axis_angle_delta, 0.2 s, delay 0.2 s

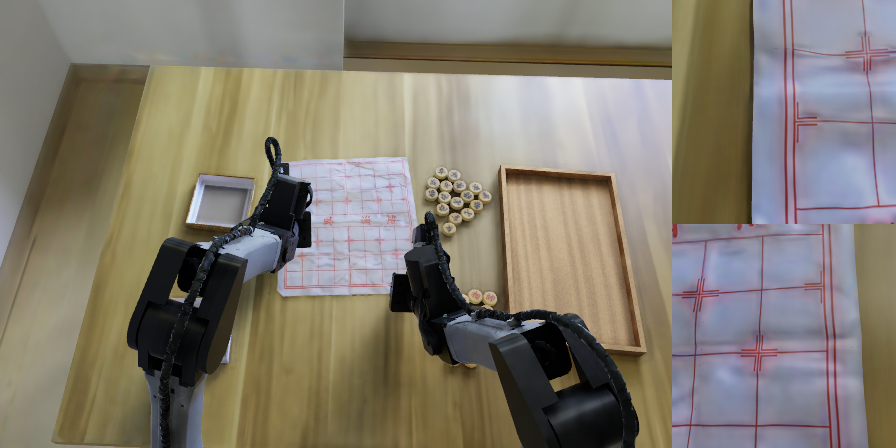R 381 -99 27, 69 14 -71, 6 -99 -14, 0. L 489 130 14, 62 5 -78, 7 -100 -1, 8. Camera -55 17 959, 50 2 -87, 4 -100 0

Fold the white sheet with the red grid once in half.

right position: 0.0 0.0 0.0
left position: 0.3 -0.1 0.2; rotation: -0.36 -0.83 -0.42 1.2; gripper: 0.0
